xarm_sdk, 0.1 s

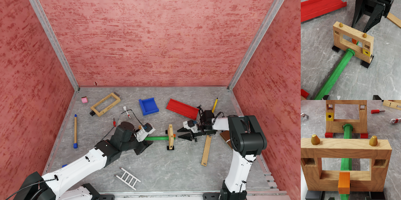R 323 -129 64, -1 95 -30, 100 2 3, 31. L 246 47 162, 42 -71 -56, -86 -51 0, 42. Camera -101 51 885, 63 -2 -77, -1 -100 1
right.set_servo_cartesian([323.1, -129.4, 64.0, 173.5, -72.5, 97.2])
right.set_gripper_position(277)
left.set_servo_cartesian([245.7, 46.6, 162.3, -179.7, -55.6, -59.6])
left.set_gripper_position(377)

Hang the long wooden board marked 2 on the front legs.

right.set_servo_cartesian([316.9, -149.2, 88.5, 190.1, -73.5, 80.9])
right.set_gripper_position(279)
left.set_servo_cartesian([245.8, 46.5, 162.6, -179.6, -55.7, -59.7])
left.set_gripper_position(379)
